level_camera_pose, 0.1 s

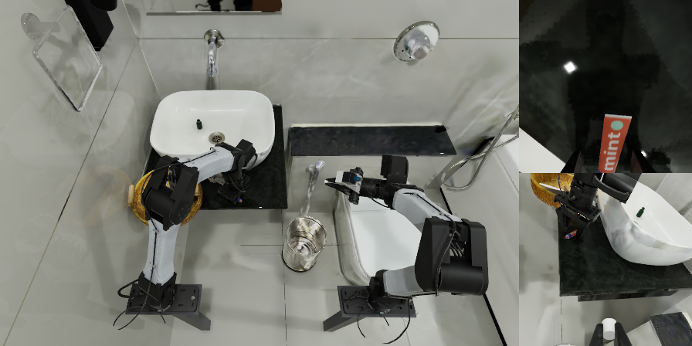R 210 745 462, -87 34 37, 23 -38 89, 10. L -92 890 493, 0 100 -1, 55 1 83, 39. Camera 905, -1 83 56, 100 1 0
R553686365413534537523462589010 L477723373500600499555501583039

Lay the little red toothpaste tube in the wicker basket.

R553686366413534537523461589002 L477724374500600500555500584039
